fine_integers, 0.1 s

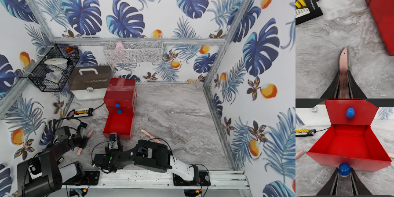R 208 136 41, 92 7 -38, 7 -100 -1, 29. L 229 341 14, 55 -17 -82, -29 -96 0, 19. Camera -120 -64 872, 63 0 -78, 0 -100 0
20776,13641,4137,-25733,-866,-17150,2867,22888,34050,1402,28813,-4305,9166,1855

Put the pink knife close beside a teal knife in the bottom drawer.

20761,13596,4104,-25787,-816,-17183,4382,22872,34046,1400,28813,-4305,9166,0
